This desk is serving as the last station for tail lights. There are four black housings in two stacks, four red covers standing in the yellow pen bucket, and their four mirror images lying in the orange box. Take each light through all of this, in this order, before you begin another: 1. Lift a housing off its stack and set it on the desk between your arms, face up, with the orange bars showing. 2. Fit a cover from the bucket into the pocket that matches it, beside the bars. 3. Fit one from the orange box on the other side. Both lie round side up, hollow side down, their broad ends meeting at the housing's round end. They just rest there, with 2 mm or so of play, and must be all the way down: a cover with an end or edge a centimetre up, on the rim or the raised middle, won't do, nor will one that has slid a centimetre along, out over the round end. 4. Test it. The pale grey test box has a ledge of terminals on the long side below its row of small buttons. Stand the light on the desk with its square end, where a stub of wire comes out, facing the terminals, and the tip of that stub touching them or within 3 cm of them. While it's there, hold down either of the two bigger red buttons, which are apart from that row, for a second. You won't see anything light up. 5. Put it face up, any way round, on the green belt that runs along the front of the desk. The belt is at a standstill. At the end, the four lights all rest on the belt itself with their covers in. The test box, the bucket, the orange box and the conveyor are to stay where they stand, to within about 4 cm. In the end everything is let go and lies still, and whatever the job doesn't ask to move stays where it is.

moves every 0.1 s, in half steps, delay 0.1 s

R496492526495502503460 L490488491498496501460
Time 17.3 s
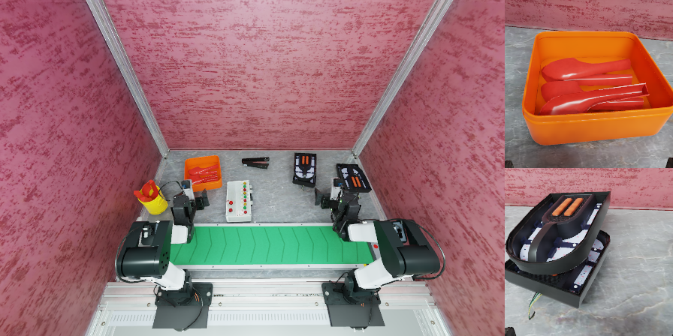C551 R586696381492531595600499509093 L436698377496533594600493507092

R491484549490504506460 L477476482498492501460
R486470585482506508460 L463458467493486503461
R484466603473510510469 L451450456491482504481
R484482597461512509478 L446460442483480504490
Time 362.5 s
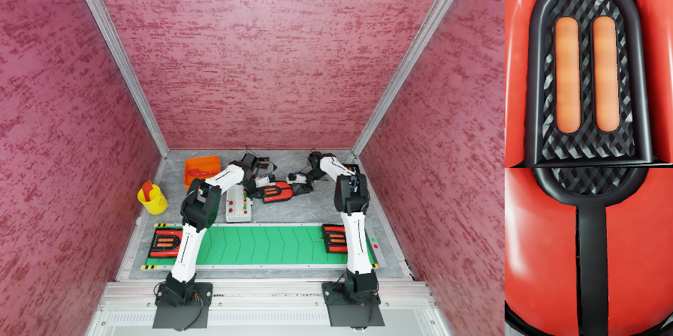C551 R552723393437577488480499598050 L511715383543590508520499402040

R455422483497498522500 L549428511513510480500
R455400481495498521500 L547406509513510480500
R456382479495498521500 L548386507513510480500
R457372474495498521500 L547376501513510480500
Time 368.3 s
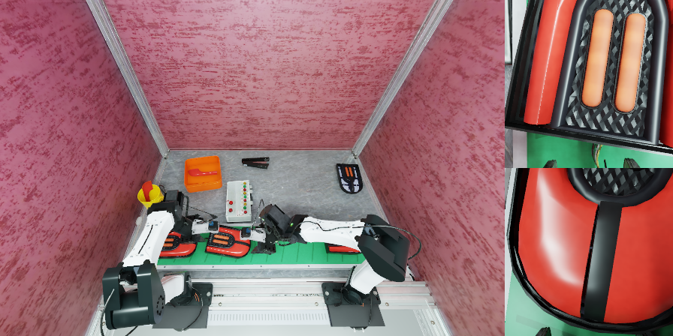C551 R501708318438578495496504600050 L455699326543590507501508400040

R520432536509508504500 L491462467482502500500
R513460534506508501500 L494482464480502499500
R509488531504508499500 L496496464480502499500
R507504530505508497500 L496508464482502500500
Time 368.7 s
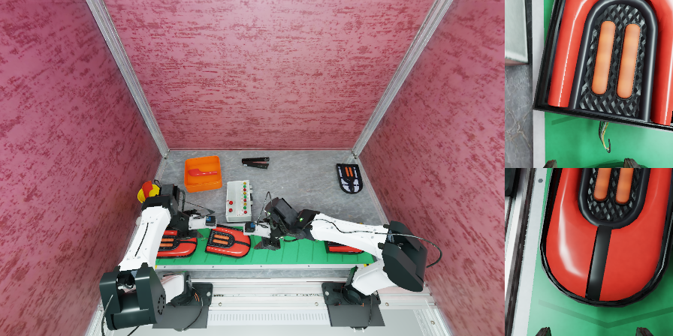C551 R503697318435576496495502600050 L454692326543590507500508400040

R505508532506510499500 L495508470484500500500
R500504535508510502500 L494508474484500500500
R499502539508510502500 L494508474485500501500
R498502534508508502500 L495508478487500501500
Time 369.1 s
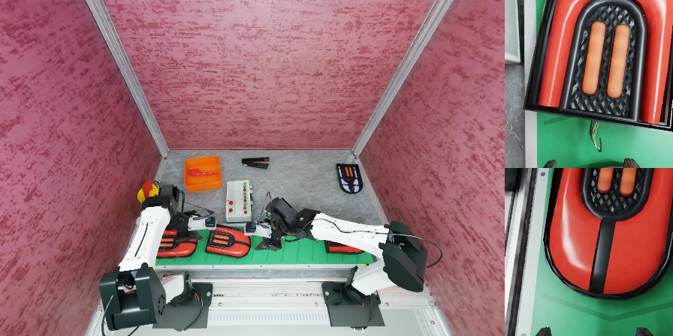C551 R504697319436577496496503600050 L454692324544590504500505400040

R496502528508506502500 L497508485489502502500
R494504519506504501500 L496508491491500502500
R495506511 L497508495
R499506506 L497504497
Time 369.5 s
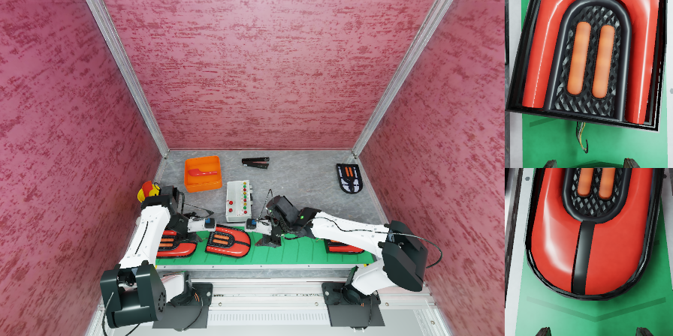C551 R504697321435576499499500600050 L454693323544590500500501400040

R500504502 L496502499
L496502499
hold
hold
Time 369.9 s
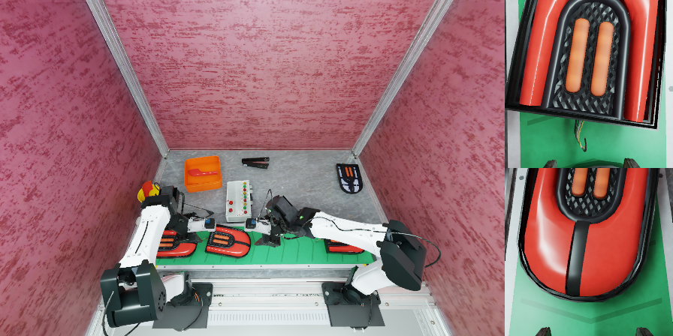C551 R504697322436576500499499600050 L454693322544590500500500400040

hold
hold
R521496517499508498472 L491502512500488502494
R539492536499516498472 L482502523499476506494
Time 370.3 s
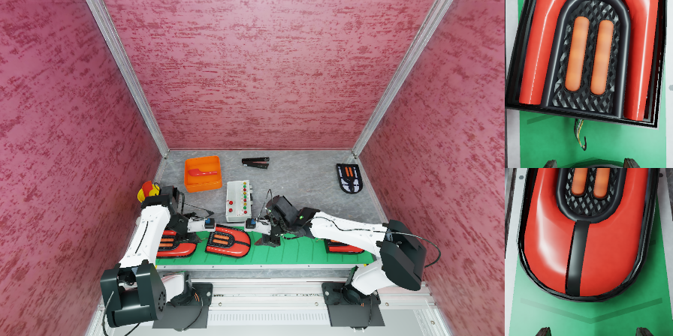C551 R504697322436576500499499600044 L453693322543590500500500400039

R568488561499530496485 L469500538500458510500
R588482572499538494500 L459498552501446513500
R605480576498544491500 L445494567503432515500
R614486574493548488500 L435490577505422515500
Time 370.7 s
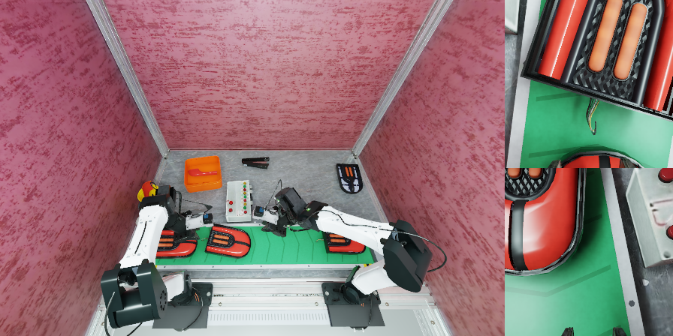C551 R515695337438577514519498598023 L448693327537592507523498403035

R619496571489552485500 L428486582507414514500
R617496569487554485500 L423482583509412512500
R615488572487554485500 L419478582512410511500
R614482576487556485500 L415474581514408509500
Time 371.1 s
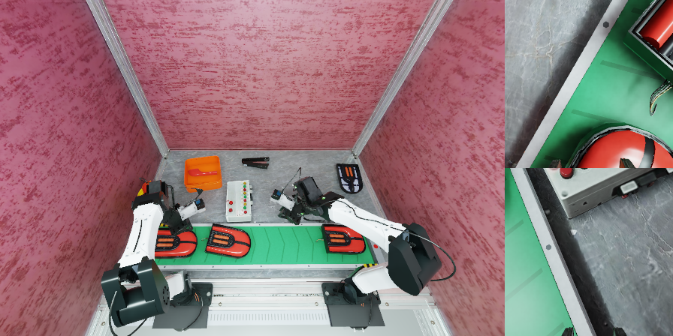C551 R534695351449582527547500588023 L438692336525594521561502420035

R614486576485558484500 L414470577517408508500
R615500572479560483500 L411466574521408507500
R616510568477560482500 L409462573523408505500
R617510569477560484500 L405458572526408504500
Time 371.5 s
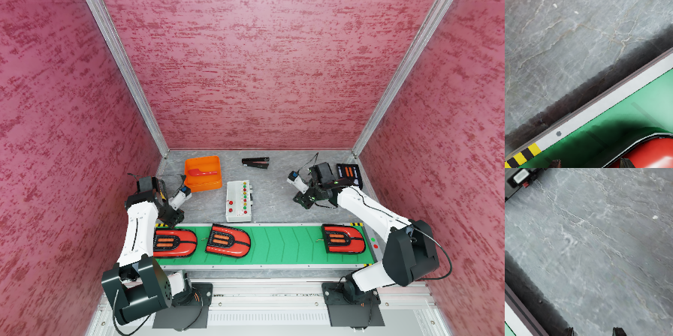C551 R552691368465586537572500569023 L426689343510594532589506454035

R616508568479560485500 L402454567531408501500
R615506570479560485500 L401450565533408499500
R614510568481558485500 L400444559537410500500
R614512566481558485500 L400440559539412499500
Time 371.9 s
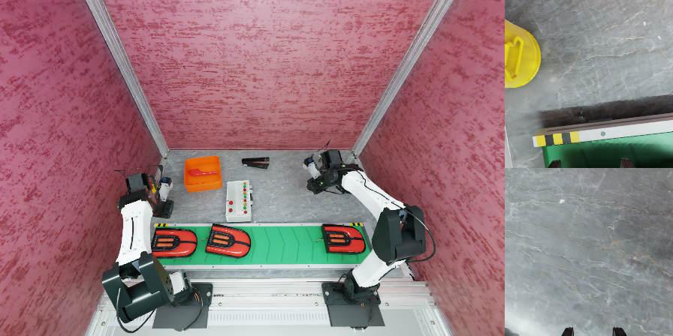C551 R568691381480590539588499547023 L415686348496591541599508492035

R617516562482558488500 L405440554539418499500
R617518562484558488500 L411440549539424499500
R617522560486556489500 L422444543537436500500
R616524558488556489500 L432446537534446502500
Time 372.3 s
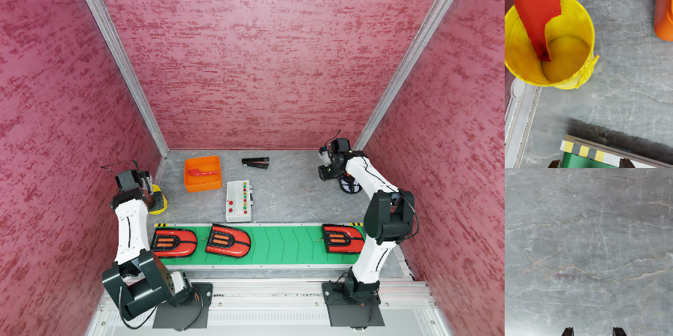C551 R589693398498592538599495516023 L402680352479586547594504535035

R613528553490554489500 L449456533528464504500
R612530549490552489500 L464462531521478507500
R594528536492544492500 L473468529517488508500
R578526524494536492500 L477470528515492508500
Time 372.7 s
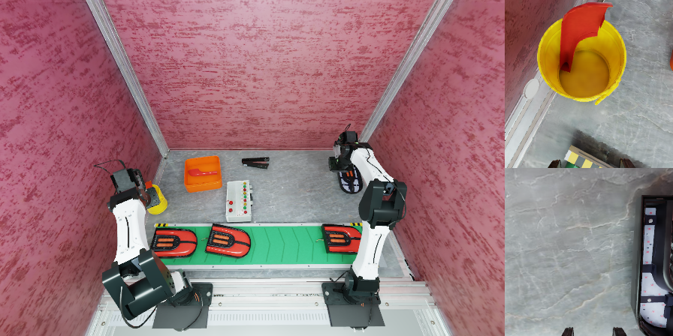C551 R605696409510592537599491493023 L399678353474583549588500547035

R545520502491524494500 L480470526515494508500
R521512490493514496500 L480470526514494509500
R505508487492508498500 L482474523512496509500
R503506486492504498500 L488482516509498506500
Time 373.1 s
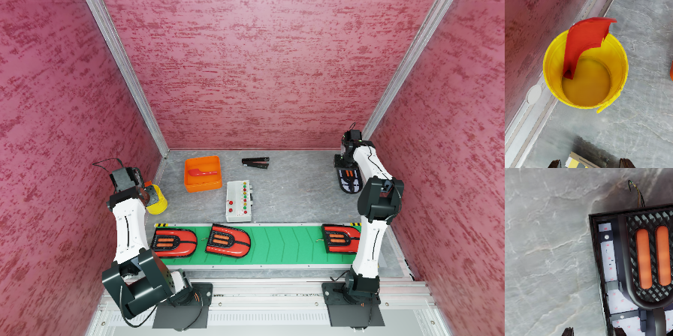C551 R613698412517592535598489482023 L397676355472581551587500549035

R499506487494502499500 L494492509505500503500
R501506488494502499500 L499498504
R500508490494502499500
R500508490
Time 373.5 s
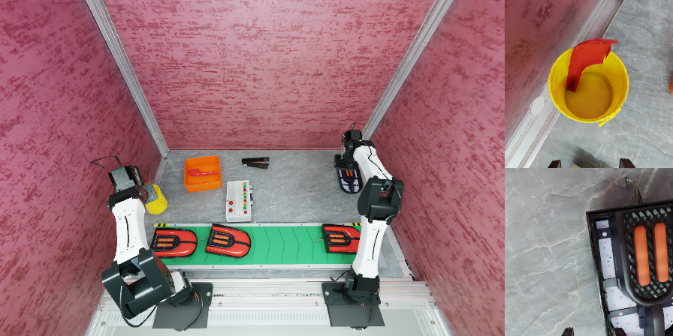C551 R613698412517593534598489481023 L396674357469579554587500550035

R499506494 L502504499
R500506498 L502504499
R500504498 L502504499
L502504499
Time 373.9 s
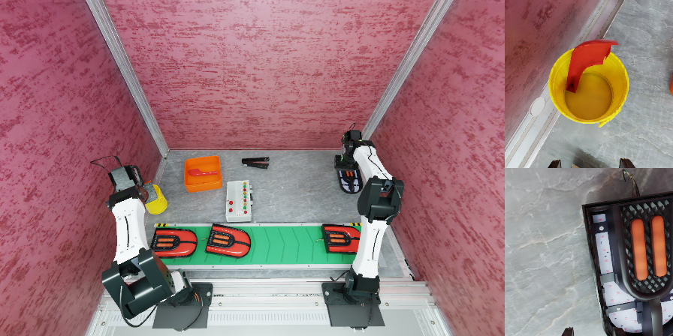C551 R614699410518593532597488480023 L396674357469579554587500550035

L502504499
L502504499
L502504499
L502504499
L502504499
L500504498
L501504496
L500504498
L502504499
L500504498
L500504498
L500504498
L502504499
L500504498
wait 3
R506522508496490501500
R511544513490480500500
R515564522487474501500
R518564527487472501500
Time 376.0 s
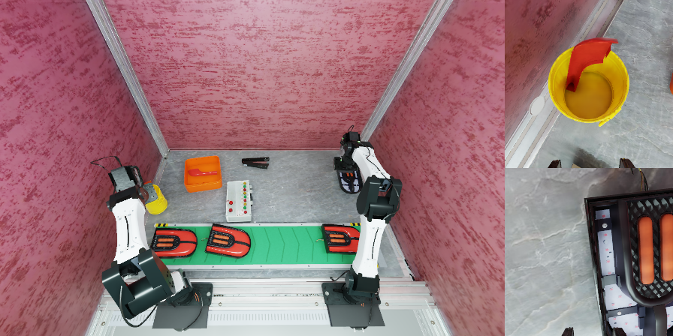C551 R614704411517594528598486486023 L396674357469579553587500550035

R515548524493478503500
R509532523500486502500
R504520519503490503500
R502514525508494502500
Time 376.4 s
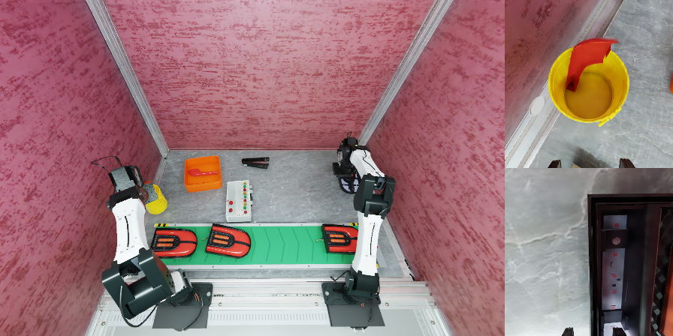C551 R617715413515596523599486495023 L396675357469579553587500550035

R503508521508496502490
R504506519506498501490
R503506515506498501494
R502500511
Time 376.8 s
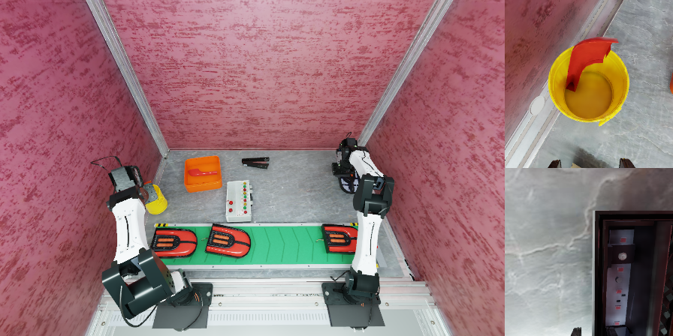C551 R617717414514596524599486496013 L396675356469579553587500550035

R502494511
R503494507
R501496504
R501496502
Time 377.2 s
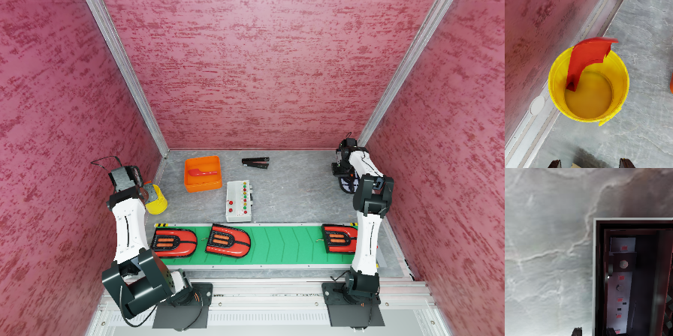C551 R617717415514596526599487497013 L396675356469579553587500550035

R500496500500500502488
R498496500500500500488
hold
hold
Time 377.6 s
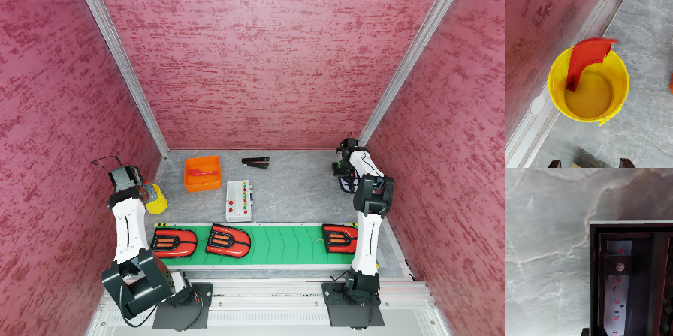C551 R617717415513596526599487497003 L396675356469579553587500550035

hold
R499480498
R499462494
R495444485
R495426478
R495414476
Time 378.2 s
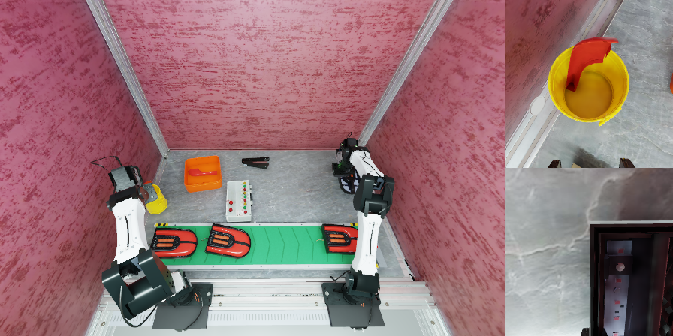C551 R617717414512596524599488497003 L396675356469579553587500550035

R494402474
R495410485509500498498
R497428493509500498498
R499448498509500498498
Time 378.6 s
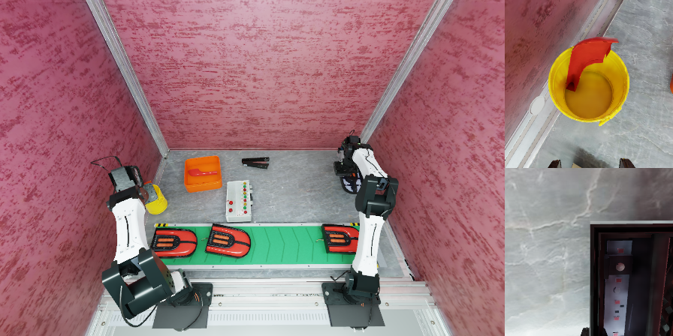C551 R616710410512597523599488497003 L396675356469579553587500550035

R500456502509500498498
R499456504509500498498
R501454504511500498498
R501456504509500498498
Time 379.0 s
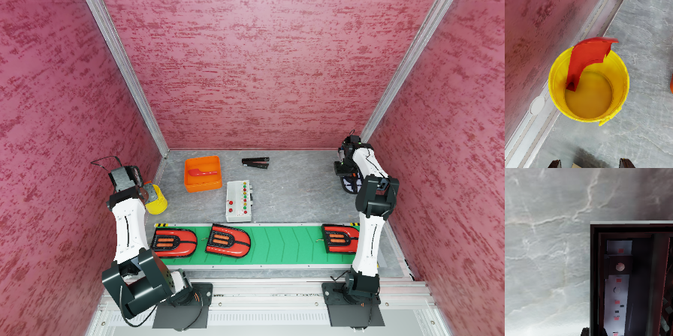C551 R616710410512597522599488497003 L396675356469579553587500550035

R501464506509500498498
R501480504
R501496502
R501506502
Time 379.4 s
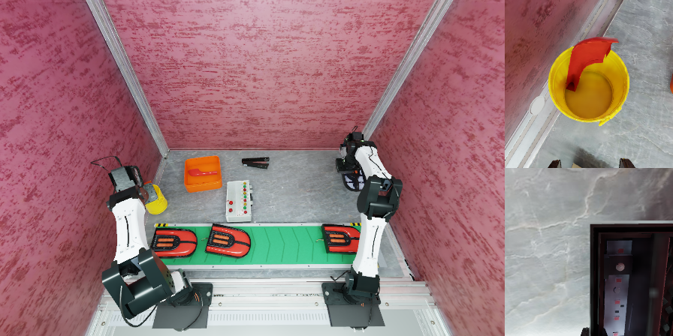C551 R616704410512596526599488497003 L396675356469579553587500550035

R501506502
R501506502
R501506502
R501504502
R501506502
R501504502
R501506502
R501504502
R501504502
R501504502
R501504502
R501504502
R501504502
R502506500
R500506500
R500506500
R476506490498486500498
R451504480496472499498
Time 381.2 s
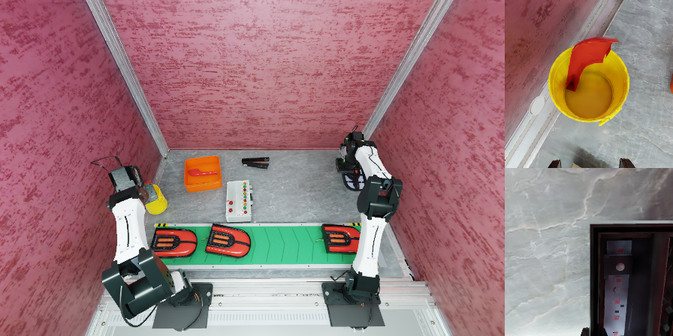C551 R616703410513595527599488497003 L396675356469579553587500550035

R417504460494450501498
R383486446496432501498
R363460443503420503498
R360448449509416504498
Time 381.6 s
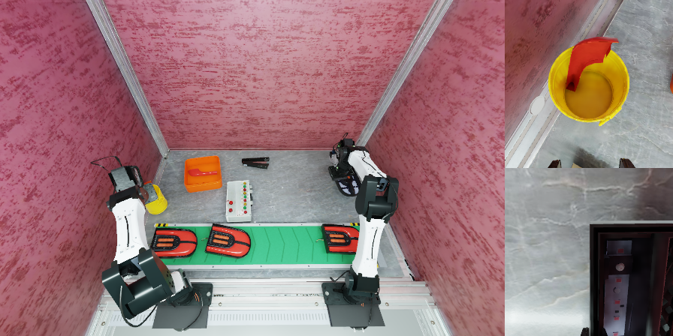C551 R602710402507598520596488524003 L396675356469579553587500550035

R362454449511416507498
R365470444509416506498
R365484438504416507498
R361486435504416507498
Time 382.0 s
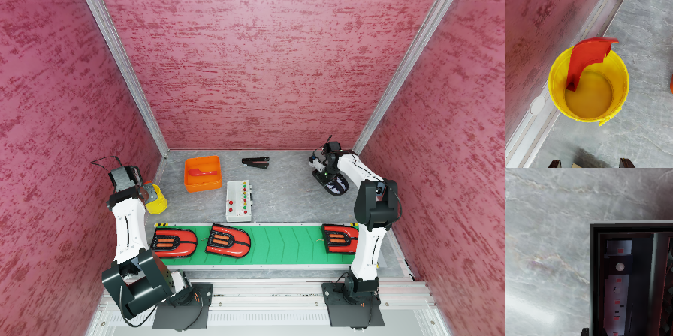C551 R584707395499597523581488557003 L396675356469579553587500550035

R361482435504416509498
R361478435506416510498
R362476433506418512498
R363478429506420512498
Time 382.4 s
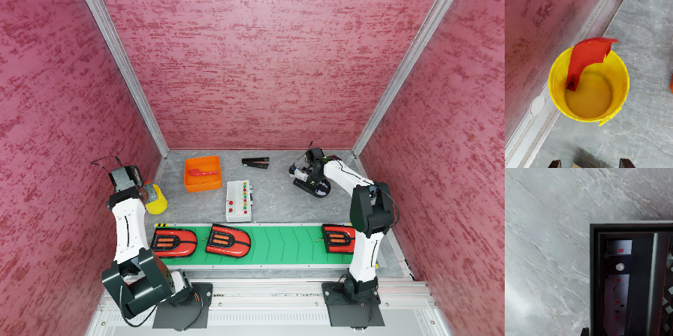C551 R563708385489598520551489585003 L396675356469579553587500550035

R363478425504422511498
R366478422503424513498
R381486427501434513498
R399496433501442513498
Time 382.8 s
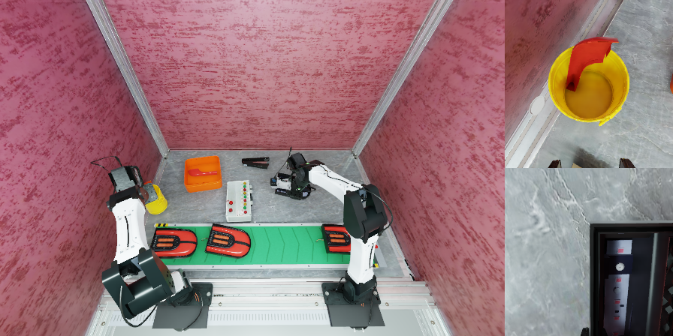C551 R539708375480597514511488599003 L396675356469579553587500550035

R437514454500462510498
R466530469498478510498
R487528478496488509498
R494518482494494507498
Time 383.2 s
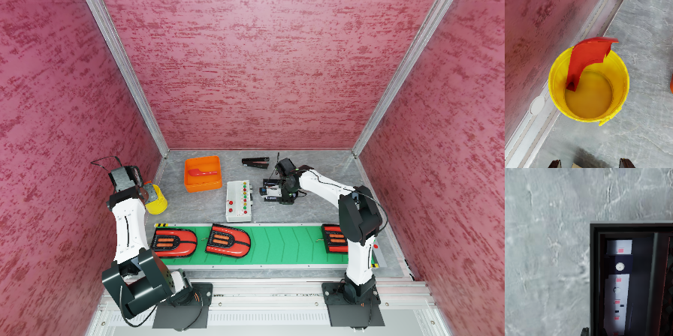C551 R531711370477596513497486599003 L396675356469579553587500550035

R493518484494494507498
R493522484494496507498
R494530482492496506498
R497534479490496506498
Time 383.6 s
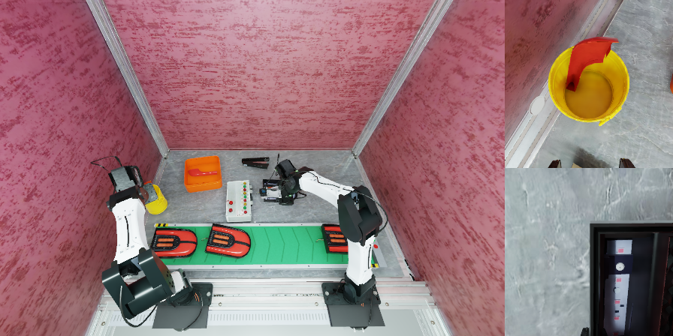C551 R531712371476596515496484599003 L396675356469579553587500550035

R496528481490496506498
R497520479490496506498
R494514480492496506498
R494512480492496506498
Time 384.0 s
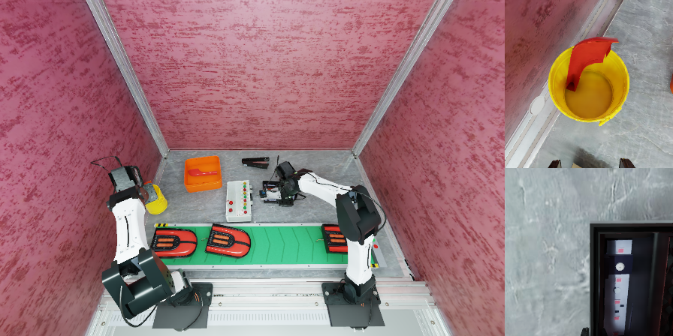C551 R531714371476596515496484599003 L396675356469579553587500550035

R497512479490496506498
R497512477490496506498
R499510479491496504498
R499506485493498503498
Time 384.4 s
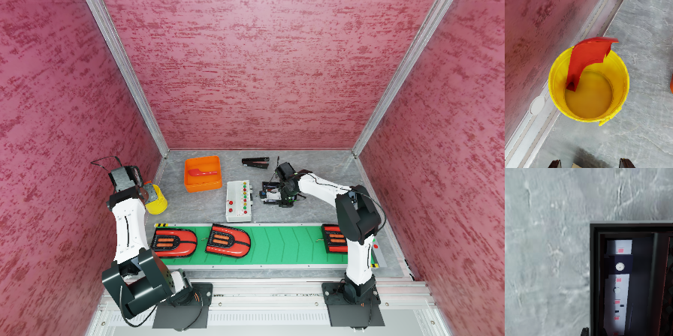C551 R531715370475596512495486599003 L396675356469579553587500550035

R497498495
hold
hold
hold
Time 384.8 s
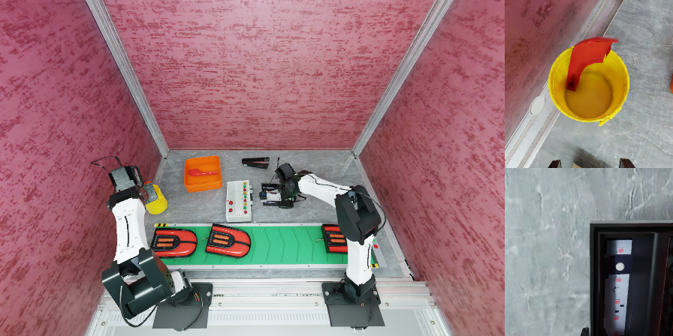C551 R530716368473596511495488599003 L396675356469579553587500550035

hold
hold
hold
R499498504
